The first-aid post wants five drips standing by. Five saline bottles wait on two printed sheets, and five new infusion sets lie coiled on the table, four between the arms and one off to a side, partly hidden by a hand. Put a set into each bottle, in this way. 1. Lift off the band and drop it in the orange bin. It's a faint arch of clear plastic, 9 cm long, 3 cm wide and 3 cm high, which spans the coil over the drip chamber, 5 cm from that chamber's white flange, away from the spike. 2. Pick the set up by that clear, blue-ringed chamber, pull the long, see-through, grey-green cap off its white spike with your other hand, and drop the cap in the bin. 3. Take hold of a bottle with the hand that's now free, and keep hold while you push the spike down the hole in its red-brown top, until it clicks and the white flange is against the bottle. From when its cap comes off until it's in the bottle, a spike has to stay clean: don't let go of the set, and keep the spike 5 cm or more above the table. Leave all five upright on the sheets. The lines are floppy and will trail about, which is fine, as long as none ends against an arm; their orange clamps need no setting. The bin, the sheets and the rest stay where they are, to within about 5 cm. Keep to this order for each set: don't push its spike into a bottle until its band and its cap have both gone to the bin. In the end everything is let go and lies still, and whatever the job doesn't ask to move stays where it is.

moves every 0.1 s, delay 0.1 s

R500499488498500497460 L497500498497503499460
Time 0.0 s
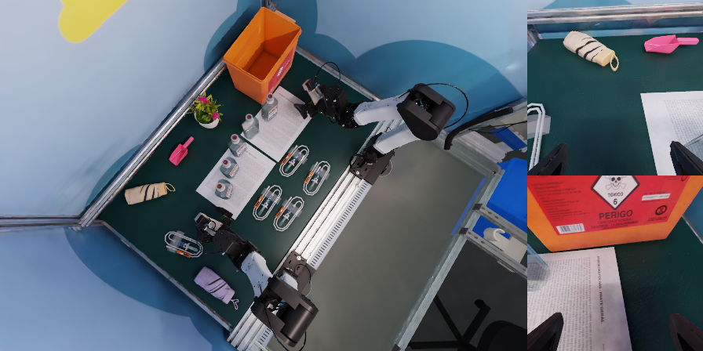C579 R541721377441553561571497571093 L442717251427543554559499580093

R501499477495499495460 L494499497494505498460
R502496464492499492476 L488498494489510497476
R504495459491500491500 L484493496486515497500
R506498471492502492500 L489492499489514498500
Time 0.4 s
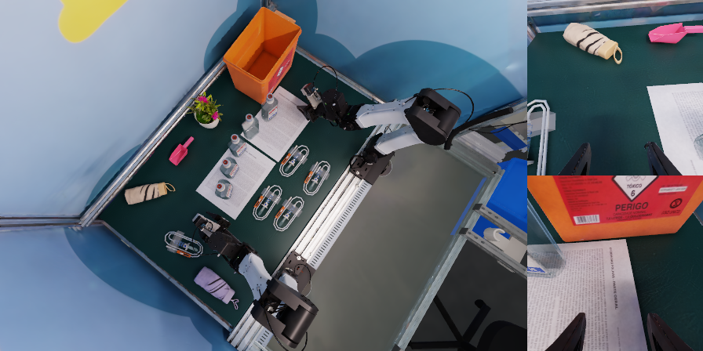C579 R540720369441558556568497574052 L439718249430549552561503579052

R508501471491504490500 L494497500487517496500
R510503468490504488500 L496502498484519494500
R508500474492504491500 L496500499488516496500
R509497472492504491500 L493500497487517496500
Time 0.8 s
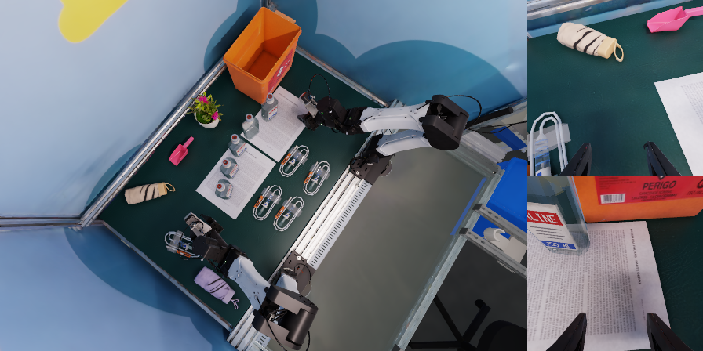C579 R540720358445567550565497576052 L434716247437557553570511570051

R511498468491504490500 L496508496484518493500
R508497474493504492500 L497507498487515493500
R509496471493504491500 L495504496486516493500
R511497469492504490500 L496506494484518492500
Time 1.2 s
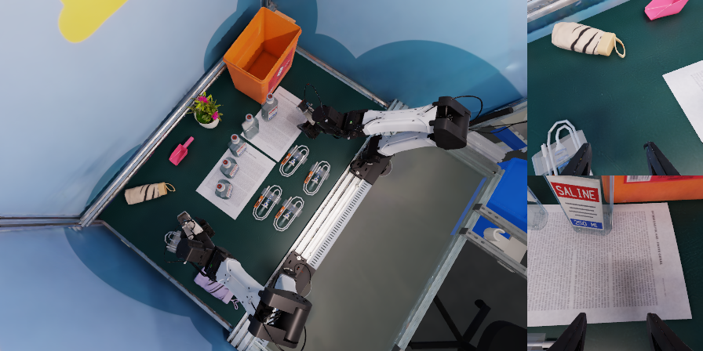C579 R540719348450575544564498577052 L429715245445566552578518560051

R509496475494504491500 L497506495488515493500
R510496472493504491500 L497505494487516493500
R512497469493504489500 L499507493485518491500
R510498475495504491500 L498505496488515493500
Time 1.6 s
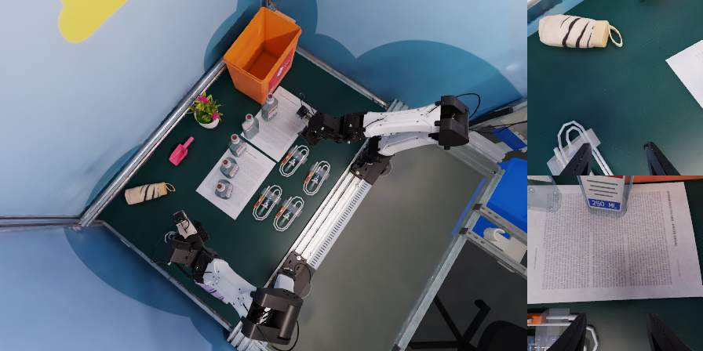C579 R540718338456581537564499577051 L426716243455575548586522547051

R510499472494504489500 L496503494487516493500
R513500470493504488500 L499505492485517491500
R511499476495504490500 L498504493488514492500
R511499472493503489500 L497505490486514492500
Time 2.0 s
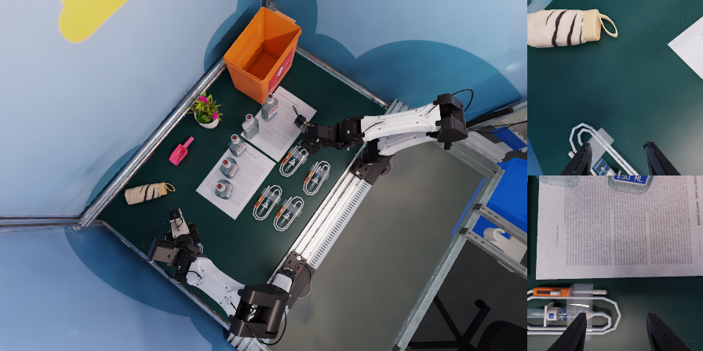C579 R540717327462587531562500578051 L421715242464583543592523532051

R512501468492503488500 L498507487484515491500
R510507464490502486500 L492506486481518491500
R511513466489502485500 L492506484479519491500
R513524476489503484500 L497509482478519490500
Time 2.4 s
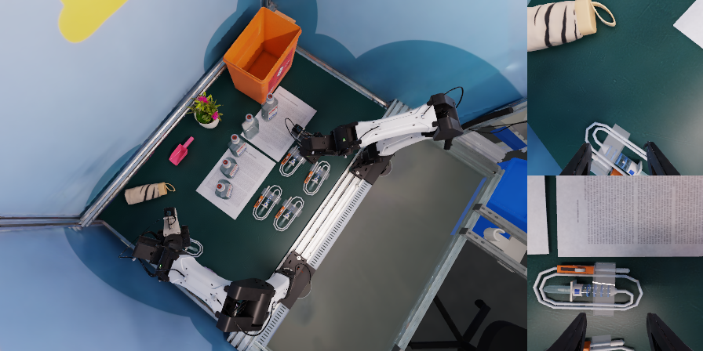C579 R540717317470592523562500579051 L415715240473589536596523515051

R512528482489502485500 L502511483479518489500
R510522488491501489500 L507511485483514489500
R507511493494501494500 L509513486483514489500
R505503496497501497500 L508514487481516489500
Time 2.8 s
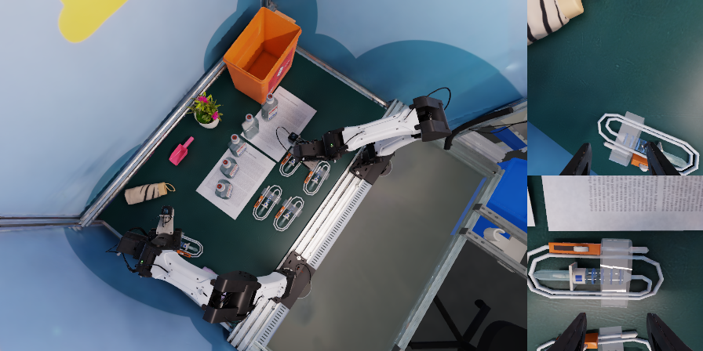C579 R542725311482597514562500579051 L411716236481596522598520497051

R504501499 L506517489480517490500
R504501501 L509520492481516490500
R505501501 L514519494483515489500
R505501501 L514516495486512490500
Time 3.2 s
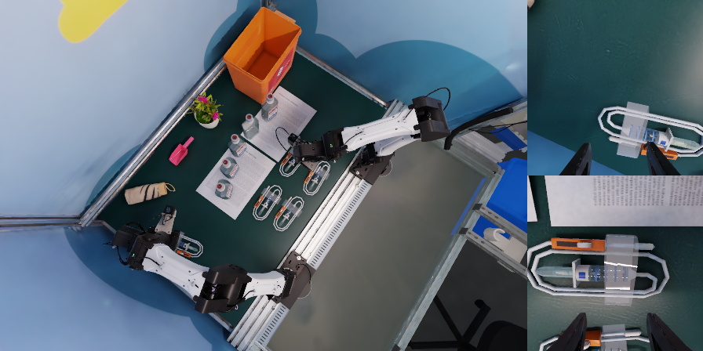C579 R542725310483598512562501579051 L409720234487599508597514481051

R505501502 L512513495488511492500
R504500502 L512512495489510492500
R503500501 L511512496489509493500
R503500501 L510513498490509493500
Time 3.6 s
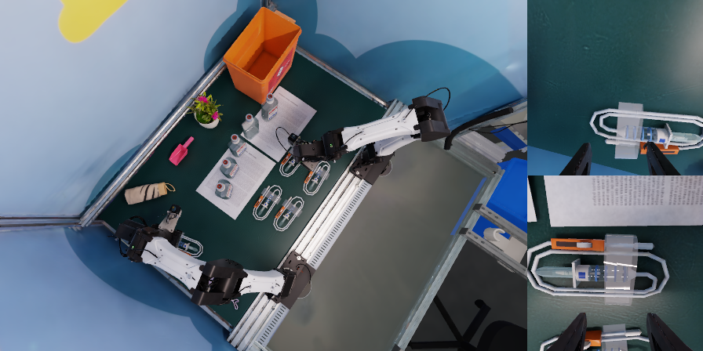C579 R542725310483598512562501578051 L410723233491600499595508471051

R502500501 L510510498492506493500
L510507498494504494500
L509504498496503495500
L510503498497502495500
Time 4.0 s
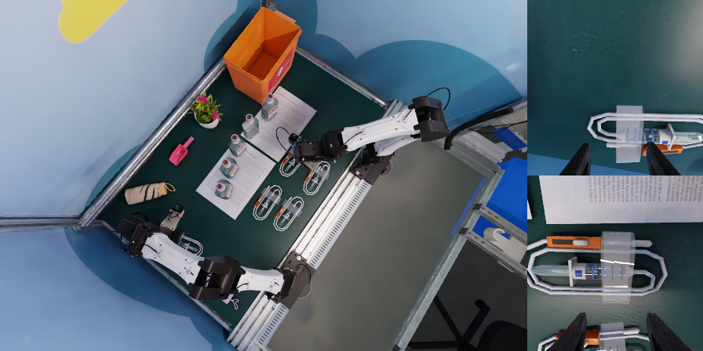C579 R543726310484598512563500578051 L410725233492599493594505466051

L510503499498502494500
L510503499498502494500
L508503500498502495500
L507504500499501496500
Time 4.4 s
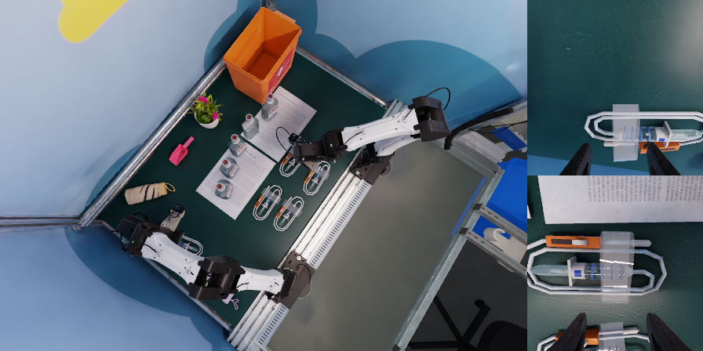C579 R543726310484598512563500578051 L411725233495600492594502465051

L505503500
hold
hold
hold
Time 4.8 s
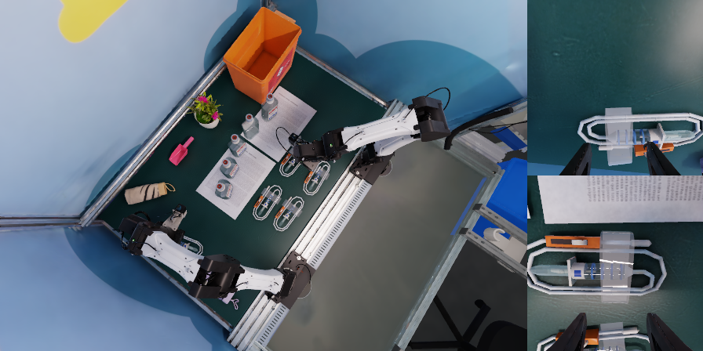C579 R543726310484598512563500578051 L413726233497600491593499464051

hold
R498509501 L499509499
R498518501 L499518497
R497525502500501500500 L499524497
R498528502 L499527497500498501500
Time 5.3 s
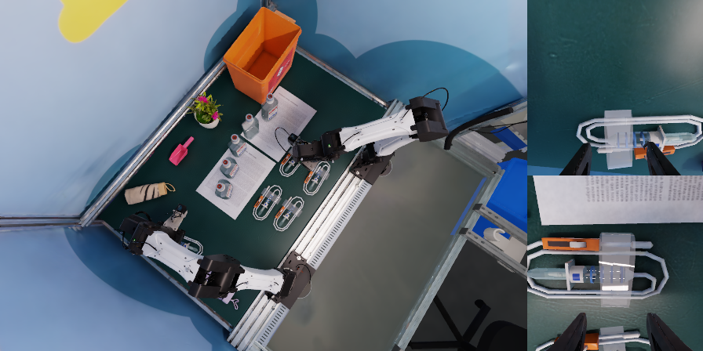C579 R543729311486598513563499578051 L414729232499600490593498464051

R497521502 L496521499
R497515501 L495516499
R497508500500500503470 L494510499501498502469
R500506500500500502470 L496507498501499501469
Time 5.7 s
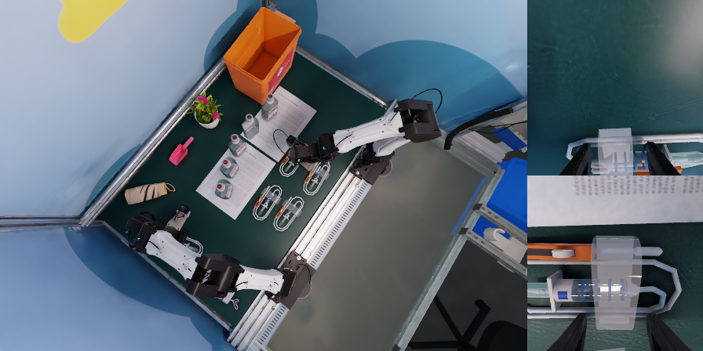C579 R542734311486598513564499577045 L414733233498600490593498464044

R502505500500500500484 L498506498501499501484
R503505501 L498505498
R503505501 L499506498
R504505501 L499505498
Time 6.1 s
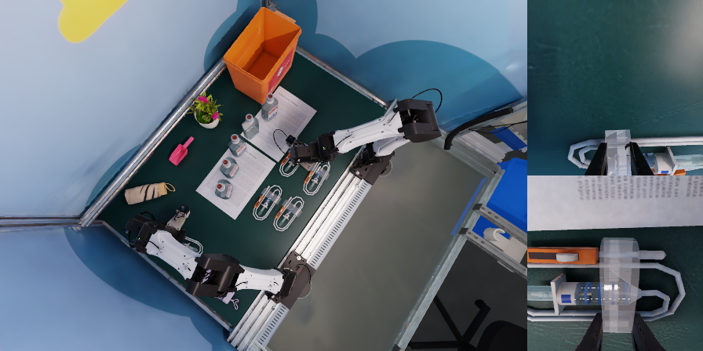C579 R541734311485598513564500577023 L413734233497600491593499464021

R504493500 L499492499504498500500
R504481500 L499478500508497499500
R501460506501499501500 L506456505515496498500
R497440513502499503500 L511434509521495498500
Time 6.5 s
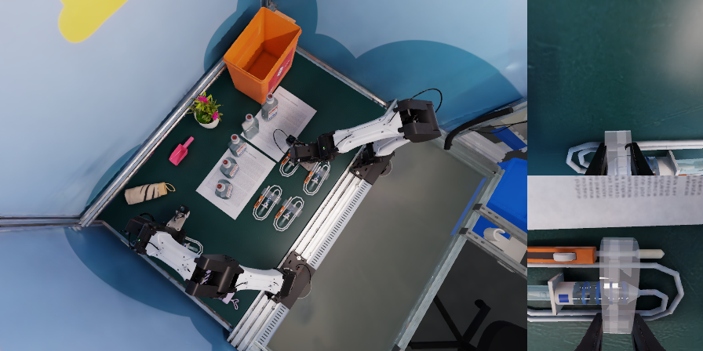C579 R542733312486598513564499577023 L413734232499600494594499465021

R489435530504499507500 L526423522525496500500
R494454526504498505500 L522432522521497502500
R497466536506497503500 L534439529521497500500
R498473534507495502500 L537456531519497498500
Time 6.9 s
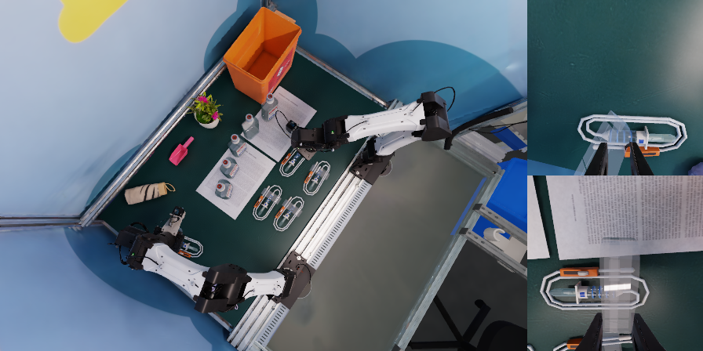C579 R538717319478596515566503575023 L417717235498599513595506469021

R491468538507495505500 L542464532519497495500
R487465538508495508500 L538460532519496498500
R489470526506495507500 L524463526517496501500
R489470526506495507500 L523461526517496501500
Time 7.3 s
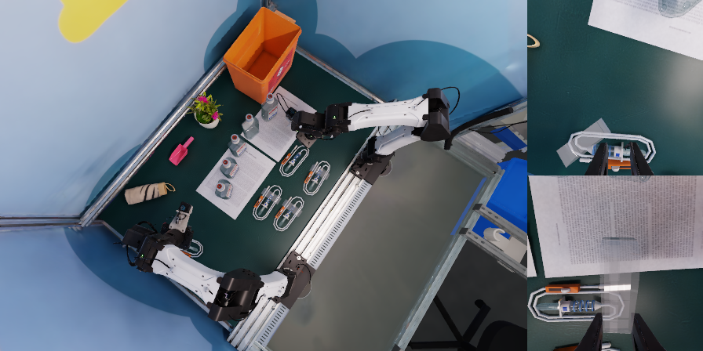C579 R537712331477595520566501575023 L429710242503596527596504472021

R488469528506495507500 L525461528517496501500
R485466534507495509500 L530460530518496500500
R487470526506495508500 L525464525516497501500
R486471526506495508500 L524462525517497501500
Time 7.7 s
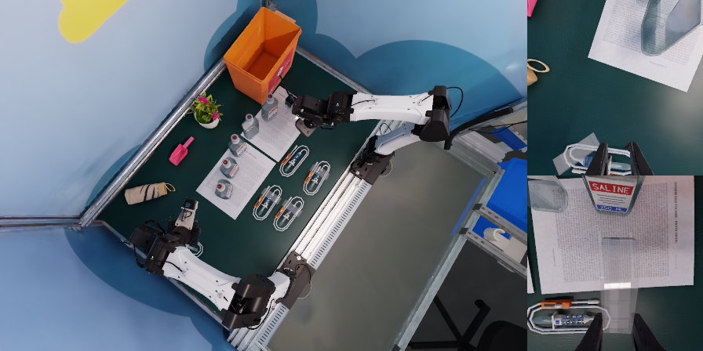C579 R534706341473593524566500575023 L437703248504592539597506476021

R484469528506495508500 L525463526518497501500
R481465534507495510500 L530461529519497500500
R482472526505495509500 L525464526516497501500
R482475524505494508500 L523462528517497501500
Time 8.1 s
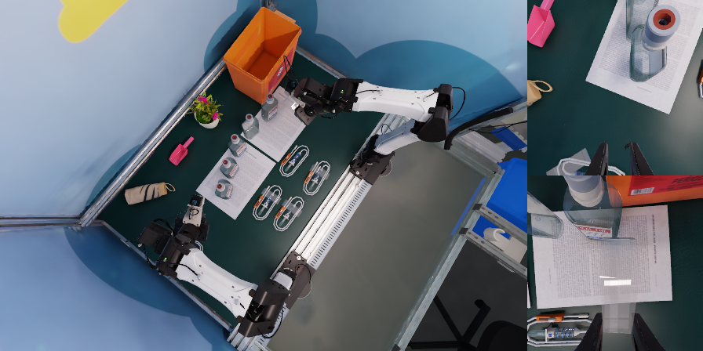C579 R532699350468590529566499575023 L445696254504586550598507480021

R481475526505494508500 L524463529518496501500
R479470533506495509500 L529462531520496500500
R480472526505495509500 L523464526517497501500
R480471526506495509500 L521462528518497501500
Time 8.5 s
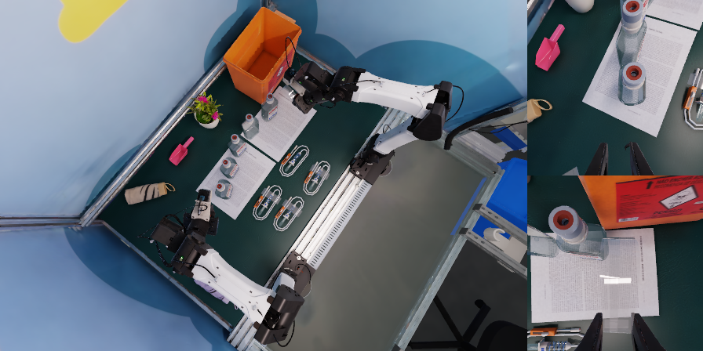C579 R530694360464588532565499576023 L454689261503580560598508484021

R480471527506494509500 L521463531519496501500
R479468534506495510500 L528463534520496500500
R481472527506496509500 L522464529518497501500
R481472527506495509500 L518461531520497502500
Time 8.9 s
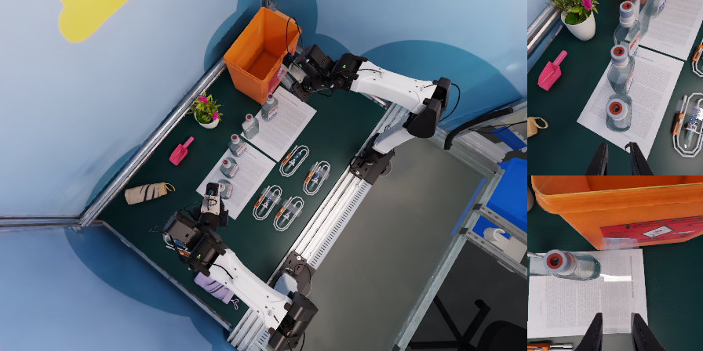C579 R526689369459584535565500576023 L462684268503572570599508488021

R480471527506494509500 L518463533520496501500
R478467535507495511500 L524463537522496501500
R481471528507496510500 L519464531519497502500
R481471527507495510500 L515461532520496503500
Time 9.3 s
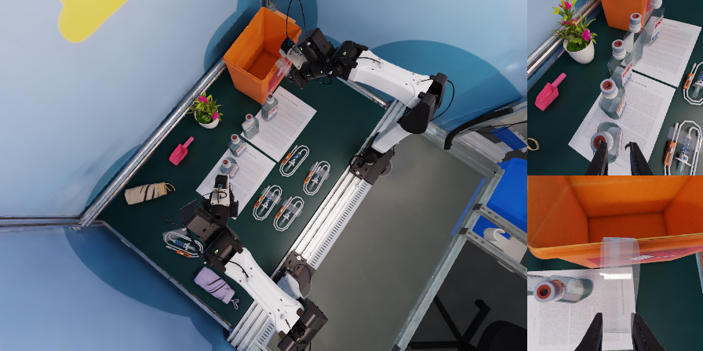C579 R523684379455581538564500576023 L469680277503562578599507491021

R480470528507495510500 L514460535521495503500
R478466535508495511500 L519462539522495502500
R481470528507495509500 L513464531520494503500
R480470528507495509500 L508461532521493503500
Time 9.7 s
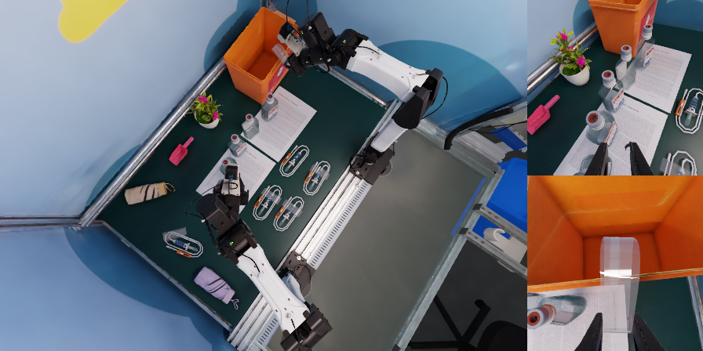C579 R520679389451576541564500577023 L477676287503551586600506493021

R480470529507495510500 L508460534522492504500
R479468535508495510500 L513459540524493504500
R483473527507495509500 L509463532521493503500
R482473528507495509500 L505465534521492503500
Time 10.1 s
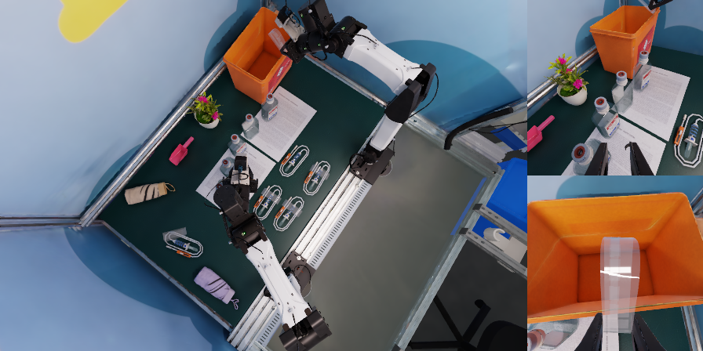C579 R517674399446572544564500577023 L483672297501539592600506496021

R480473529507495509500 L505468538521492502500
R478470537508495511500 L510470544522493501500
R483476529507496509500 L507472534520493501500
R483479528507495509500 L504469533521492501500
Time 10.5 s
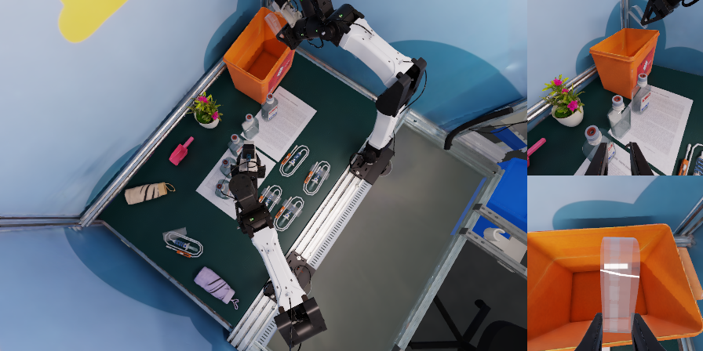C579 R513670409442567547563501578023 L488671308499528596600505500021

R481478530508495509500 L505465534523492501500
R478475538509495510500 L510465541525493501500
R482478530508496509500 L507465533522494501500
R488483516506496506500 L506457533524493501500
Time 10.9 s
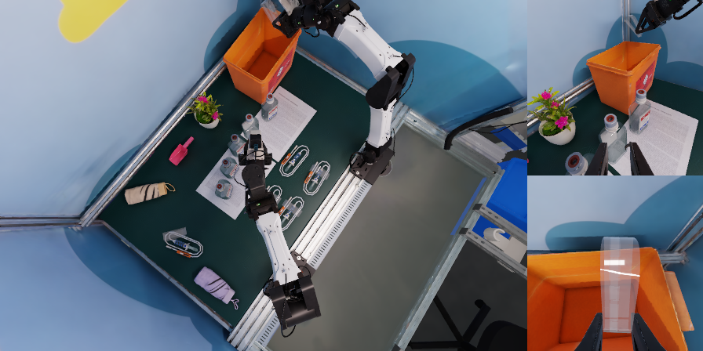C579 R510667420438561549563501578023 L493673319496519598600503503021

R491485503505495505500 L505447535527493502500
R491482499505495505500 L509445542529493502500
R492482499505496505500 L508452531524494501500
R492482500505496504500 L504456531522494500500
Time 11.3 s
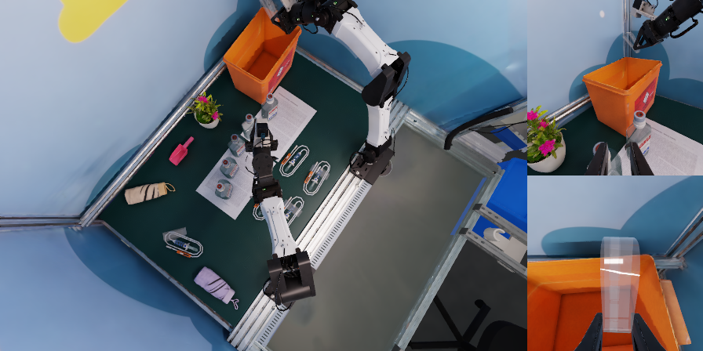C579 R509668422437561549562501578023 L497672331493506600600503507021

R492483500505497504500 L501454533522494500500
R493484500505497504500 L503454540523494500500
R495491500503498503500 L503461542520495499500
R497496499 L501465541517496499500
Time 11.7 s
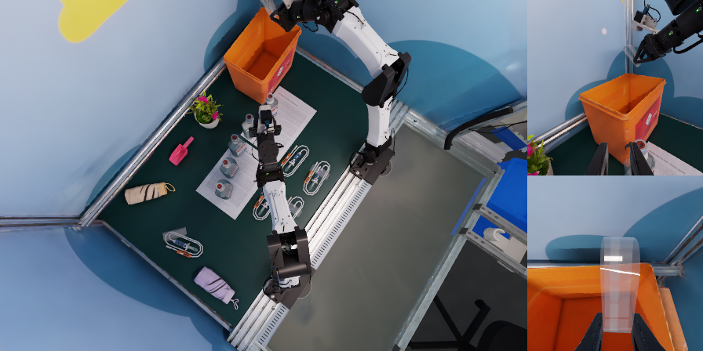C579 R508664423434557550560500580023 L498668344490495599599502510021

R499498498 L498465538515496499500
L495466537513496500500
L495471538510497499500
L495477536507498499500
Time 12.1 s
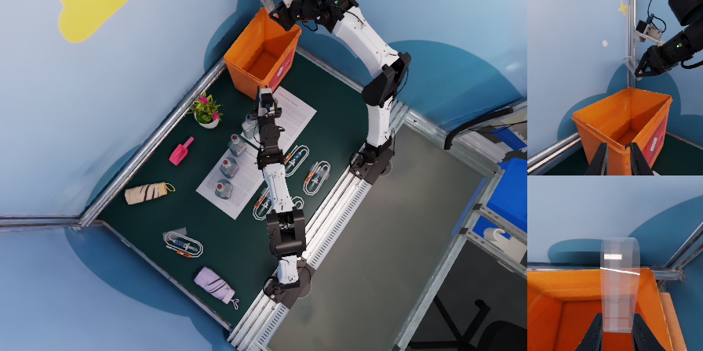C579 R507663423433555550560500580023 L498665358489486598599501512021

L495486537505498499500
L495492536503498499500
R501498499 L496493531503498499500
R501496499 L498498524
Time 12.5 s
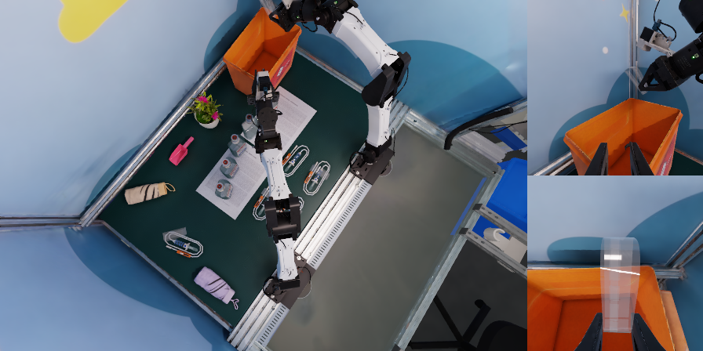C579 R507664423433556549560500580023 L496663370488482598599501512021

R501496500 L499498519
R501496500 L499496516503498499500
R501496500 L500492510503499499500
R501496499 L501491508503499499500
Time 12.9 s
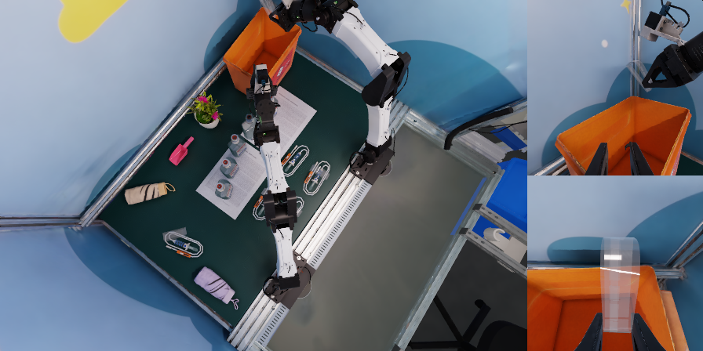C579 R507665423433556549560500580023 L495667377488484598599501512021

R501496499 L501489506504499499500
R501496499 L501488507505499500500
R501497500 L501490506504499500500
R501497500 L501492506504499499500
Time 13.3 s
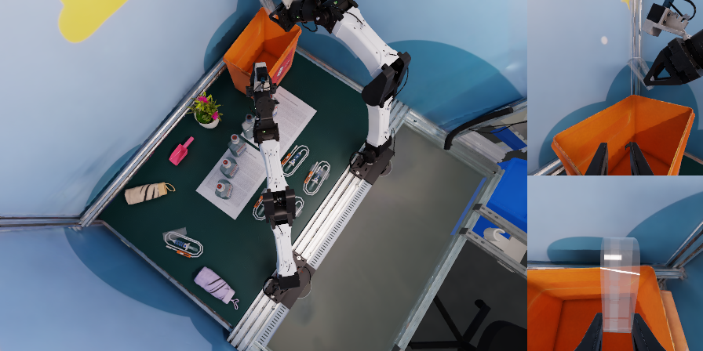C579 R507665423433556549560500580023 L494669380488484598599501513021

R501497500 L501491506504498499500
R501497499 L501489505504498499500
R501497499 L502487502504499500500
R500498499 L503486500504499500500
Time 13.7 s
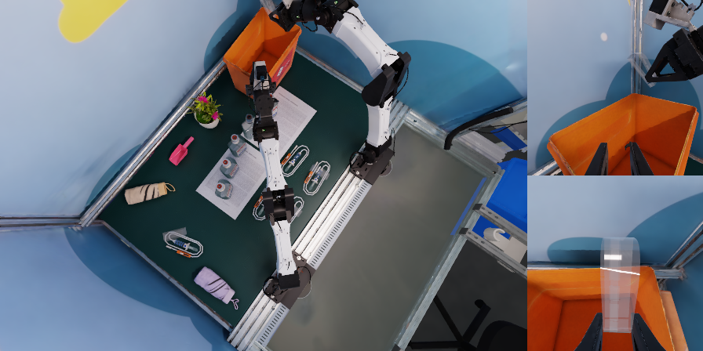C579 R507664423433556549560500580023 L494671382488485598599501513021

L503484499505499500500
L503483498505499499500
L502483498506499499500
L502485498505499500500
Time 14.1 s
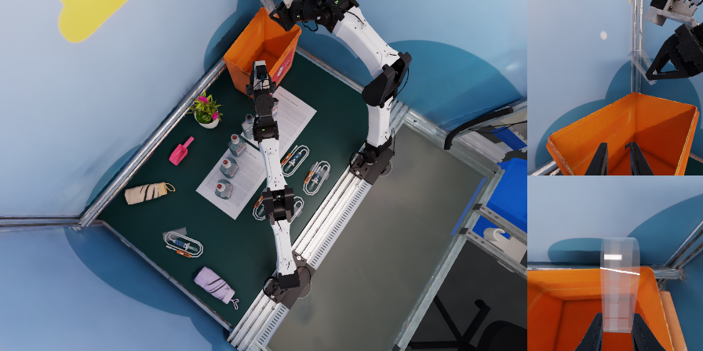C579 R507663423433556549560500580023 L494671382488485598599500513021

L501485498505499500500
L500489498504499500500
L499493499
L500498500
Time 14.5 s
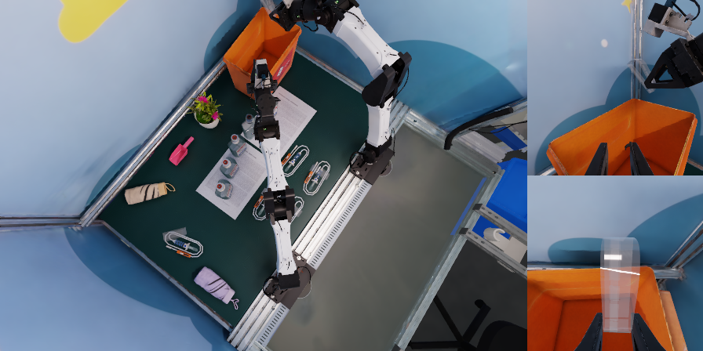C579 R507664423433556549560500580023 L495667382487482597599500513021

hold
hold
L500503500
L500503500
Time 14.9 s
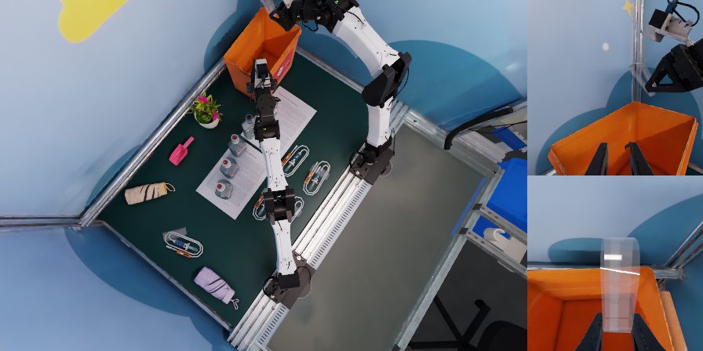C579 R507663423433556549560500580023 L494666382486480597599500514021

L500503500
L500503500
L500504501
L500504501
L500503501
R500501501500500500518 L501501491499500500529
R500501500500500500518 L503498482499500500529
R500501500500500500511 L501491467499499499516
L499457455505497499500
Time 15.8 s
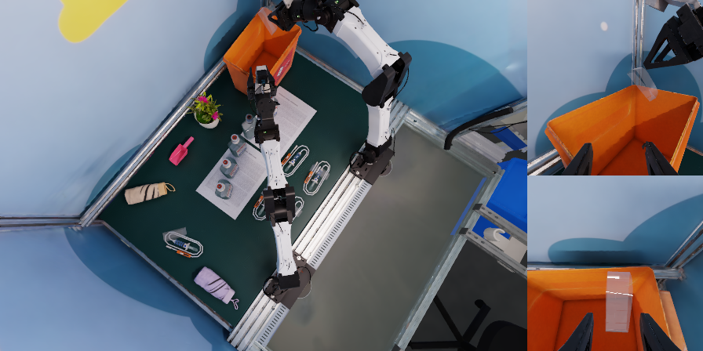C579 R507663423433556549560500580040 L495677380486489598599499514049

L496445452507496499500
L486445453508492497500
L478456455505489494500
L473470456502488492500
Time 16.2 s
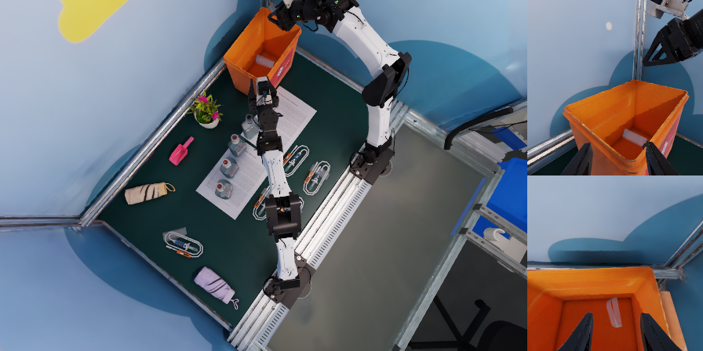C579 R507663423433556549560500580040 L495673367483492598599497517049

L468479456499486491500
L464482456498485490500
L465482457498485490500
L466485456496485490500
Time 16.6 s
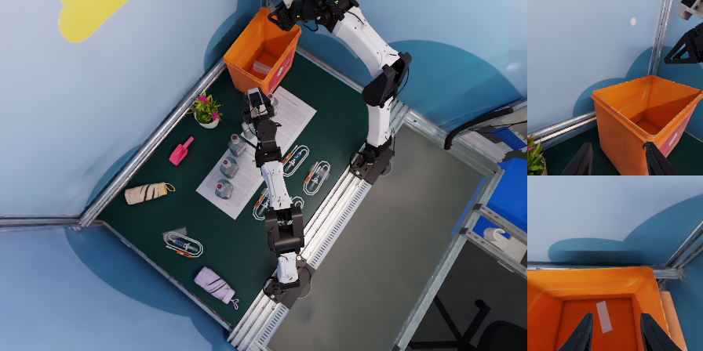C579 R507664423433556549560500580040 L488673355471498596595490529049

L467489456495485490500
L468493456494485490500
L467495456493485490500
L467498455492485489500
